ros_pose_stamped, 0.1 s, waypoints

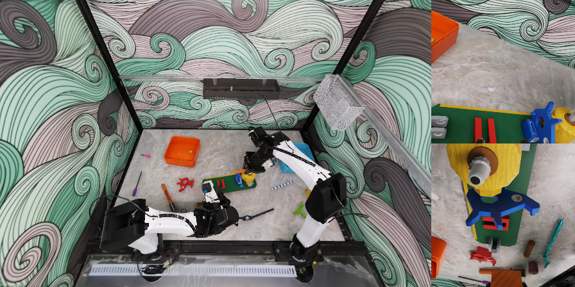R 305 -89 172, 1 38 -92, -97 -24 -11, 18. L 221 45 161, 97 -6 -23, 4 -92 39, 27. Camera -135 54 887, 65 0 -76, 1 -100 1
right_pose: {position: {x: 0.3047, y: -0.0887, z: 0.1723}, orientation: {x: -0.778, y: 0.597, z: 0.114, w: 0.159}}
right_gripper: {position: 0.0180}
left_pose: {position: {x: 0.2206, y: 0.0451, z: 0.1606}, orientation: {x: 0.770, y: 0.139, z: 0.605, w: 0.145}}
left_gripper: {position: 0.0269}

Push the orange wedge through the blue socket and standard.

right_pose: {position: {x: 0.3039, y: -0.0796, z: 0.1772}, orientation: {x: -0.778, y: 0.591, z: 0.127, w: 0.171}}
right_gripper: {position: 0.0000}
left_pose: {position: {x: 0.2202, y: 0.0098, z: 0.1810}, orientation: {x: 0.686, y: 0.263, z: 0.628, w: 0.256}}
left_gripper: {position: 0.0259}
